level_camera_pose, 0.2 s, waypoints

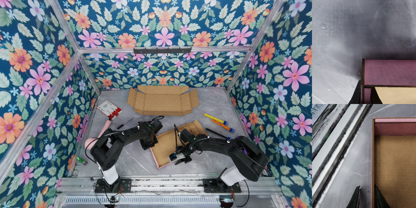R 107 886 232, -56 77 -31, -45 4 89, 23. L -58 890 330, 0 100 0, 92 0 40, 11. Camera 910, -1 79 61, 100 2 0
R527722308444577469455504589023 L485723333500600500592500540011

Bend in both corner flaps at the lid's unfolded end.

R530711311443577471455500589024 L485723332500600499590500543000
